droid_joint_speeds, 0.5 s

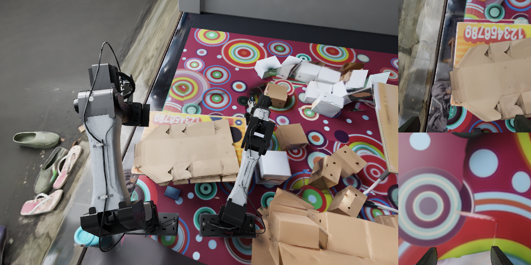R joints -19 167 130 -26 -8 -26, 592 -329 62, 47 -2 -88, 13 -99 9, 53. L joints 13 76 98 -83 5 12, 276 191 506, 48 2 -87, 0 -100 -3, 92. Camera -116 -26 1067, 52 0 -85, 2 -100 2

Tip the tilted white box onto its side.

[-0.08, -0.19, -0.14, -0.28, 0.06, 0.28, 0.44, 0.00, 0.00, 0.00, 0.00, 0.00, 0.00, 0.00]
